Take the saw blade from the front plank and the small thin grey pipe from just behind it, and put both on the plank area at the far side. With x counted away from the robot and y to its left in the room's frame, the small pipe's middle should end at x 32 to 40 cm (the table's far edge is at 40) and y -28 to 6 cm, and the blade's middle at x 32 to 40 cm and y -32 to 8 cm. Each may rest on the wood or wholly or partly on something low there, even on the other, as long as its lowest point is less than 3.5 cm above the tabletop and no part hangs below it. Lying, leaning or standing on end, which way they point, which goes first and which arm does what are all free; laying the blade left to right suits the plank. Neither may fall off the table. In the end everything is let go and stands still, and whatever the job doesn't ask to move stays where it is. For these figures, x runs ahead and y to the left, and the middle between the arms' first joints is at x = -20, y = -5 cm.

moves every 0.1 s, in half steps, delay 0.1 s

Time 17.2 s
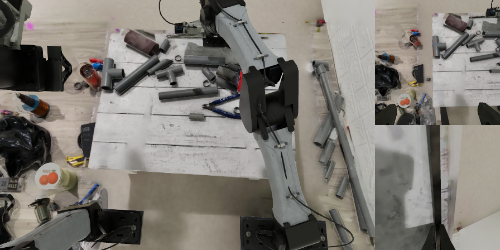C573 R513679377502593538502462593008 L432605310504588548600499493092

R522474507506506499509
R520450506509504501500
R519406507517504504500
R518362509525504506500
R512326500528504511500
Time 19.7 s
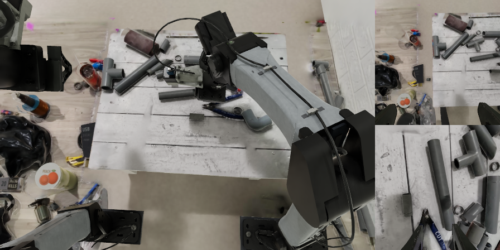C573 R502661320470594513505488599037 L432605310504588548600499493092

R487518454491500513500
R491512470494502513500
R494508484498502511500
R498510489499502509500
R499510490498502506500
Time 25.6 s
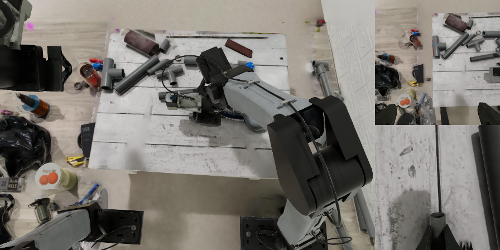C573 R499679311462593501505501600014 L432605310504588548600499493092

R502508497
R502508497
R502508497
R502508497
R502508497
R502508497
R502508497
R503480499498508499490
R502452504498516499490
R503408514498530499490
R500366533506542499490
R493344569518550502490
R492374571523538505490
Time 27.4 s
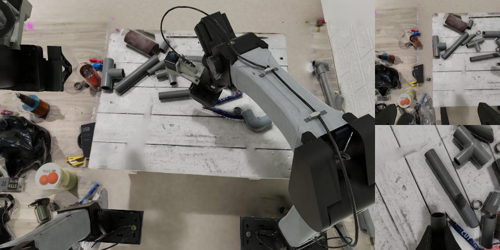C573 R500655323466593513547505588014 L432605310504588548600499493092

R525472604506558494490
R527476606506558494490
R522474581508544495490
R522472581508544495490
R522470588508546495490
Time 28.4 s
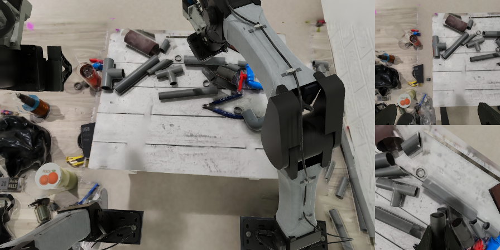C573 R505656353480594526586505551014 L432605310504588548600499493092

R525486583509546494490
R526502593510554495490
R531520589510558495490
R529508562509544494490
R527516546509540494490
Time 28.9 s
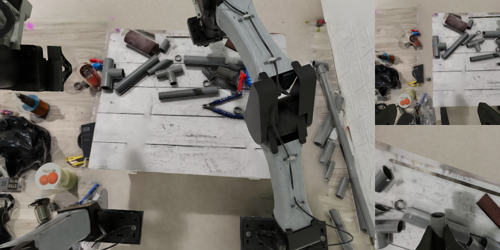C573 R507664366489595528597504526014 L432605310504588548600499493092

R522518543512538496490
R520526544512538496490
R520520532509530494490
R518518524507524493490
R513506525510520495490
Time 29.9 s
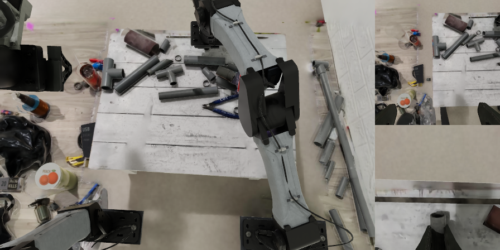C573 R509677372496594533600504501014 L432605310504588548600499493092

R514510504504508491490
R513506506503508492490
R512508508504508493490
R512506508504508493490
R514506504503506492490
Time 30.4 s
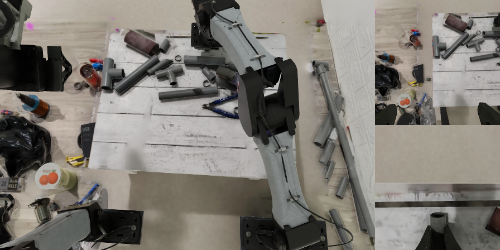C573 R509679372497594534600504498015 L432605310504588548600500493092

R513506501501504491490
R513506501501504491490
R513506501501504491490
R513506501501504491490
R513506501502504489490
R513506501502504489490
R513506501501502491490
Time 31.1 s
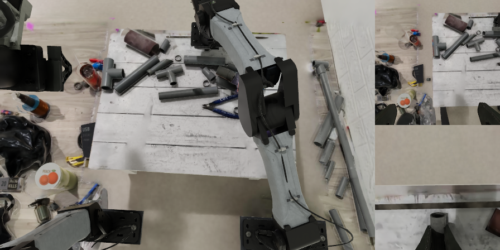C573 R510679372498594534600504497015 L432605310504588548600500493092

R510506499500502493490
R510506499500502493490
R510506499500502493490
R510506499500502493490
R510506499500502493490
R510506499500502493490
R508506498500502493490
R506504499
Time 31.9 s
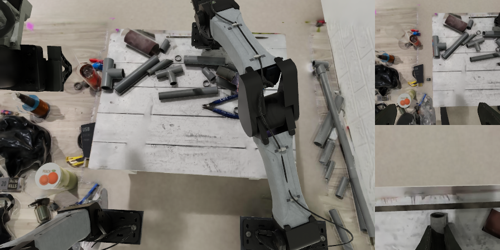C573 R511679373500594535600502496015 L432605310504588548600500493092

R504504498
R501504498
R501504498
R501504498
R501504498
R501504498
R501504498
R501504498
R501504498498500499520
R501504498498500499520
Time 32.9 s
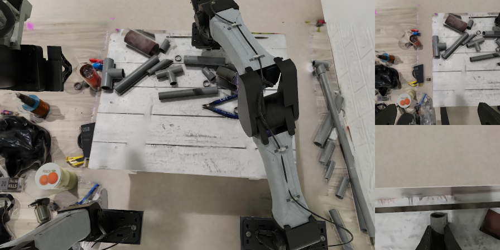C573 R511679373501594535600500496018 L432605310504588548600500493092

R498504499500500500518
R494504498
R490476501503498507500
R489448502509498508500
R487400506517496511500
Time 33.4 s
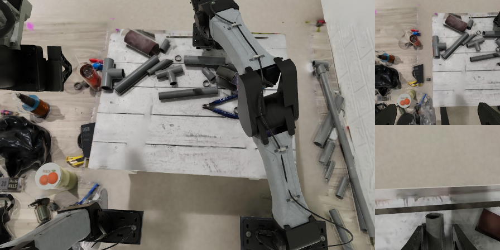C573 R512679373504593536600498495035 L432605310504588548600500493092

R486354510525496514500
R484356514525496514505
R488326500523496512505
R491358496520496510500
R491336492521496509500
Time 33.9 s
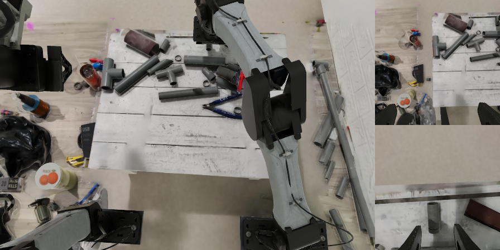C573 R513668371503593538600499495040 L432605310504588548600500493092

R489356498521496509506
R493348486517496506506
R496340473515496503500
R492352483518498505500
R485368505526498507500
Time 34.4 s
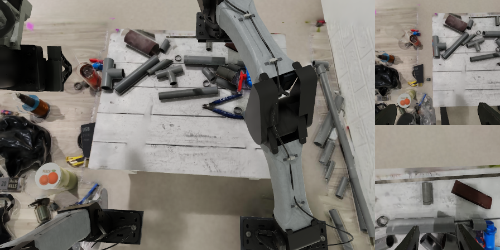C573 R515657364506595532600495495045 L432605310504588548600500493092

R485392512525498509500
R490408508521498509500
R490412508521498509500
R490412508521498509500
R488412507521498509500
R488412507521498509500
R490412508521498509500
R488412507521498509500
R488412507521498509500
R488412507521498509500
R488412507521498509500
R488412507521498509500
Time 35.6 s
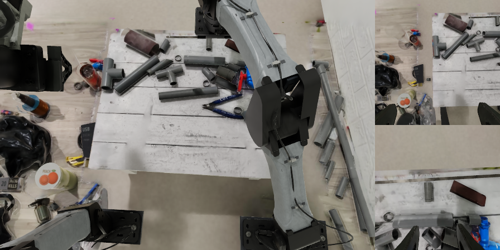C573 R515654364505594535600496495045 L432605310504588548600500493092

R490420508519498507500
R491440506513498506500
R494468506507498504500
R496486502
R498492499
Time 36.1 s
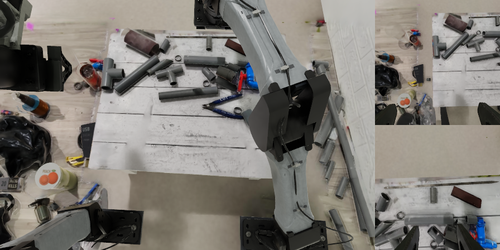C573 R513644365503591542600499496045 L432605310504588548600500493092

R497492501
R497492501
R497492501
R497492501
R497494501
R497494501
R497494501
R497494501
R497494501
R497494501
R497494501
R497494501
R497494501
R497494501
R497494501
hold
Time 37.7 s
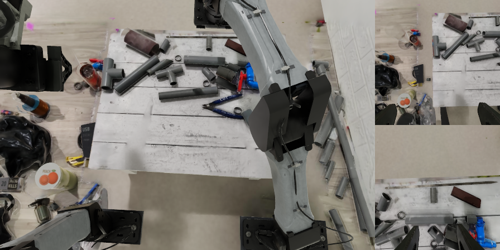C573 R513643365503591542600499496045 L432605310504588548600500493092

done
